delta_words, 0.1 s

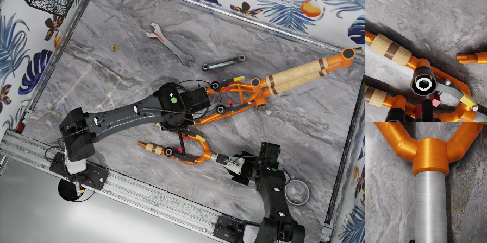R 165 1161 146, -53 79 30, 35 -12 93, 26. L -12 1050 262, 5 100 3, 98 -5 18, 11. Camera 1181, 0 97 25, 100 0 0

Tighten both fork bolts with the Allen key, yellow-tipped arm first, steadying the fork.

R right 0 close 7 L right 1 up 1 tipnear 1 ccw 24 tipright 1 close 11
